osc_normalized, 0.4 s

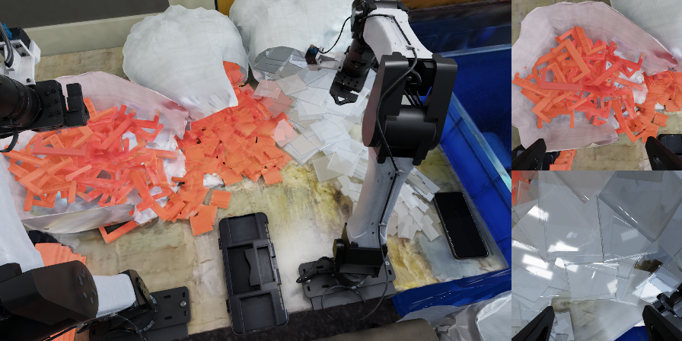R 420 -328 124, 23 -4 -97, 80 -55 21, 84. L 281 268 310, 48 2 -88, 2 -100 -1, 95. Camera -121 1 739, 49 -9 -87, -19 -98 0

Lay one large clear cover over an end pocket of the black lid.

[0.008, -0.002, -0.024, -0.005, 0.005, 0.014, -0.77, 0.000, 0.000, 0.000, 0.000, 0.000, 0.000, -1.00]
